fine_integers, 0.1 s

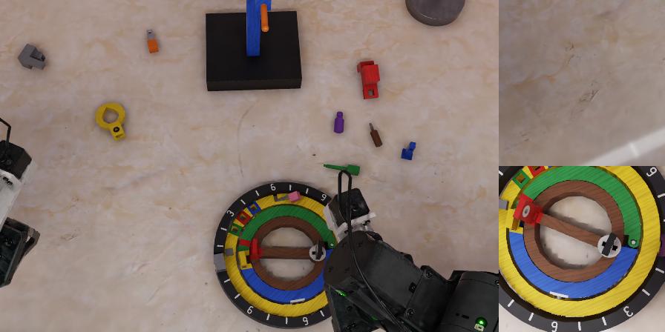R 142 -112 133, 37 30 -88, 38 -91 -16, 0. L 200 283 131, 38 -18 -91, -41 -91 1, 31. Camera -6 -1 845, 39 0 -92, 0 -100 0
14215,-11208,13271,-27869,-4953,-6353,0,19962,28268,13138,29057,-6275,6450,3054

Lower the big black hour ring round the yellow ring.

15107,-10964,13974,-27674,-4603,-7141,0,19969,28264,13148,29056,-6277,6452,2970
